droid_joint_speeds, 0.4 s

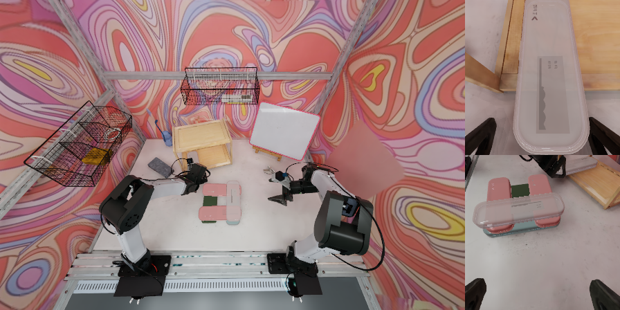R joints -18 93 59 -65 -57 -100, 275 -243 137, 17 83 -53, 98 -21 -1, 92. L joints -31 111 58 -2 -33 -35, 418 162 34, 69 22 -69, 27 -96 -3, 92. Camera -50 -58 795, 63 -1 -77, -1 -100 0

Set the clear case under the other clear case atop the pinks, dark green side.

[0.00, 0.00, 0.00, 0.00, 0.00, 0.00, 0.00, 0.02, 0.06, 0.03, 0.04, 0.00, 0.03, 0.00]
